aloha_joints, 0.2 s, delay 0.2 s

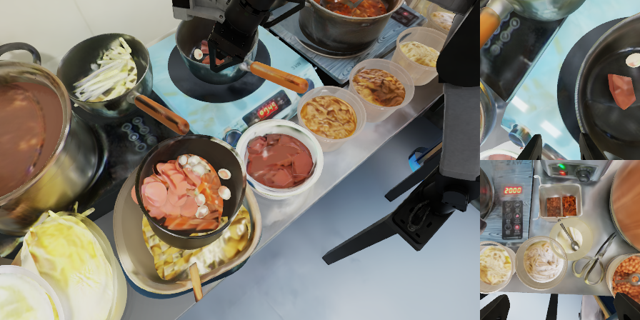R joints -13 75 98 -85 -6 -12, 267 -270 314, 46 2 -89, 1 -100 -1, 92. L joints 19 120 118 -64 -12 -14, 458 426 187, 30 33 -89, 59 -80 -10, 34. Camera 111 665 591, 34 -29 -89, -64 -76 0
[0.330, 2.089, 2.055, -1.110, -0.208, -0.240, 0.37, -0.222, 1.316, 1.703, -1.485, -0.104, -0.208, 1.00]

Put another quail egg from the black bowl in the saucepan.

[0.473, 2.015, 2.023, -1.196, -0.138, 0.002, 0.38, -0.222, 1.316, 1.703, -1.485, -0.104, -0.208, 1.00]
